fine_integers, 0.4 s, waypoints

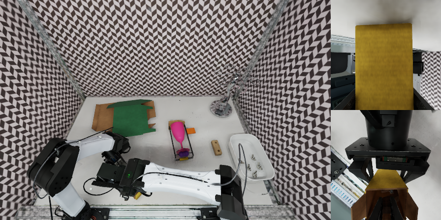R 110 87 156, 21 21 -95, 72 -70 0, 12. L 117 94 86, -64 -62 -45, 69 -72 1, 64. Camera -42 -53 797, 64 0 -77, 0 -100 -1
10992,8669,15553,-27595,-11651,-4310,1201,11664,9409,8593,22178,8845,-13569,6401

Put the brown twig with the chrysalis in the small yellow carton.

10956,8651,14703,-27303,-11472,-4545,544,11664,9420,8590,22187,8850,-13565,5784
